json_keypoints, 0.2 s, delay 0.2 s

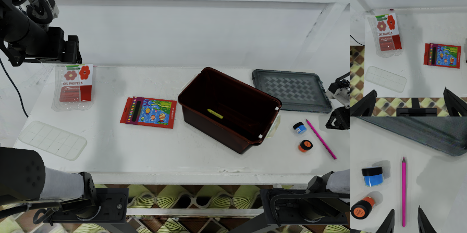R 249 -457 80, 24 6 -97, 27 -96 1, 29. L 267 350 320, 48 0 -88, -2 -100 -1, 92. Camera -130 75 654, 58 -1 -82, 0 -100 2
{"right": {"points": [220.0, -463.6, 196.4, 242.5, -433.1, 79.9, 255.6, -480.7, 80.5]}, "left": {"points": [210.1, 350.2, 425.9, 266.4, 293.9, 320.2, 268.4, 405.7, 320.8]}}

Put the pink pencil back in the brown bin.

{"right": {"points": [213.3, -461.6, 191.3, 234.5, -429.2, 75.0, 247.6, -477.7, 74.7]}, "left": {"points": [210.1, 350.2, 426.1, 266.5, 293.9, 320.4, 268.3, 405.7, 320.9]}}
